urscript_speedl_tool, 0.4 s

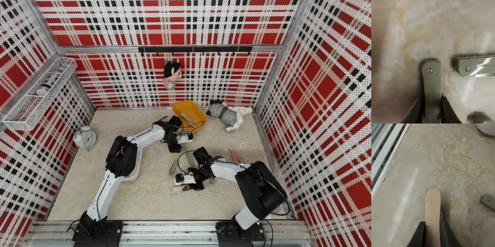R -9 847 303, -67 72 -18, -28 -1 96, 22. L -47 887 535, 29 96 6, 28 -2 -96, 21. Camera 902, 0 77 64, 100 0 0

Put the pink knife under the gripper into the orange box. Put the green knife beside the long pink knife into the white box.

speedl(in_tool([0.033, 0.091, -0.068, -0.21, 0.04, 0.16]), a=5) # right
rq_move(231) # right
speedl(in_tool([-0.057, -0.009, -0.076, -0.04, 0.00, 0.04]), a=5) # left
rq_move(233) # left
